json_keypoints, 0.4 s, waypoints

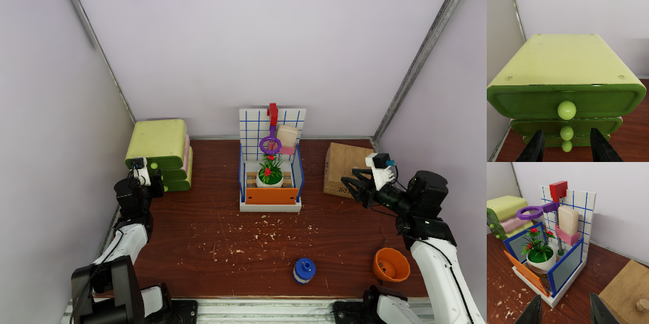R 311 -244 293, 76 60 -26, 61 -79 -4, 44. L 388 382 202, 96 8 -26, 9 -100 0, 45. Camera -117 54 883, 63 2 -78, 1 -100 -1
{"right": {"points": [219.2, -315.9, 323.8, 291.0, -219.2, 293.8, 330.0, -269.8, 291.5]}, "left": {"points": [272.1, 372.0, 233.1, 390.4, 349.9, 202.0, 384.8, 414.3, 202.0]}}

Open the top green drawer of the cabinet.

{"right": {"points": [204.1, -320.7, 333.7, 281.0, -226.5, 308.5, 318.1, -278.6, 308.0]}, "left": {"points": [272.1, 371.9, 232.8, 390.4, 349.9, 201.8, 384.8, 414.3, 202.0]}}
